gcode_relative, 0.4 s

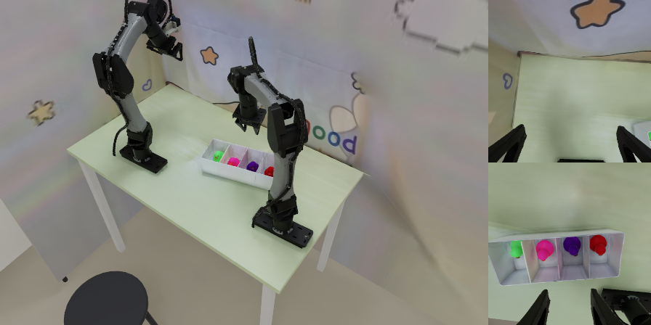R 182 -73 200, 16 0 -99, 15 -99 2, 44. L 281 355 316, 47 0 -88, 1 -100 1, 93. Camera -690 -594 1057, 60 38 -71, 53 -85 0

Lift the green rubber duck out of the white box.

T1 G91 G1 X-19.3 Y51.6 Z-21.7 A-0.4 B3.8 C1.5 S36.1
